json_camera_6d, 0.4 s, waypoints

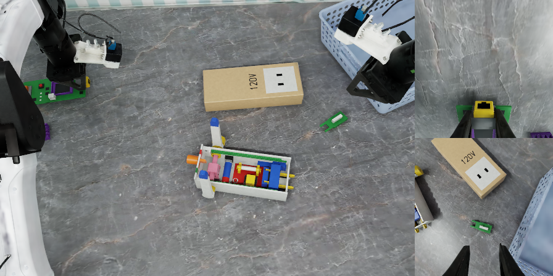R 261 -96 671, -34 13 93, 63 -70 33, 34. L -281 -128 863, 8 44 89, 13 88 -45, 26. Camera 713, -9 -47 -88
{"right": {"position": [0.261, -0.096, 0.671], "rotation": [-0.699, -0.697, -0.158, 0.628, -0.705, 0.330], "gripper": 0.034}, "left": {"position": [-0.281, -0.128, 0.863], "rotation": [0.988, -0.152, -0.017, 0.128, 0.885, -0.448], "gripper": 0.026}}

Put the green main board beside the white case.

{"right": {"position": [0.320, -0.114, 0.671], "rotation": [-0.581, -0.803, -0.131, 0.768, -0.594, 0.237], "gripper": 0.034}, "left": {"position": [-0.272, -0.150, 0.815], "rotation": [0.988, -0.156, -0.023, 0.133, 0.904, -0.406], "gripper": 0.016}}
